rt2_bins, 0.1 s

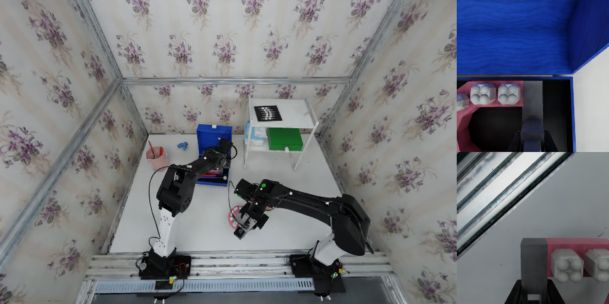R 128 -32 94, -22 20 -96, 66 75 1, 21. L 481 82 60, 55 -6 -83, -11 -99 -1, 17. Camera -119 65 882, 63 -2 -77, -1 -100 1

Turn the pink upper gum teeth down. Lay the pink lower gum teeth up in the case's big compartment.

0 128 128 128 128 128 128 255 128 128 128 128 128 128 255
